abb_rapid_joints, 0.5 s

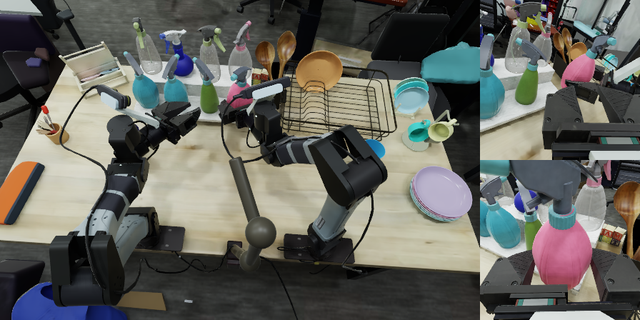R joints 35 98 42 45 8 1, 422 16 178, 87 45 -19, 46 -89 0, 84. L joints 5 47 19 28 43 -19, 307 143 257, 78 -62 -1, -58 -74 32, 39. Camera -186 -20 849, 49 2 -87, 7 -100 1
T_ROB_R: MoveAbsJ [35.3,97.5,41.7,44.7,7.8,1.2], vmax, fine, tool0;
T_ROB_R: g_MoveTo 84.0;
T_ROB_L: MoveAbsJ [5.1,46.8,18.6,28.4,43.4,-18.9], vmax, fine, tool0;
T_ROB_L: g_MoveTo 38.6;

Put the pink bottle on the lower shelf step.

T_ROB_R: MoveAbsJ [36.7,118.5,53.0,52.1,16.3,1.3], vmax, fine, tool0;
T_ROB_R: g_MoveTo 43.4;
T_ROB_L: MoveAbsJ [10.8,42.8,41.8,-26.9,24.1,-2.0], vmax, fine, tool0;
T_ROB_L: g_MoveTo 39.5;
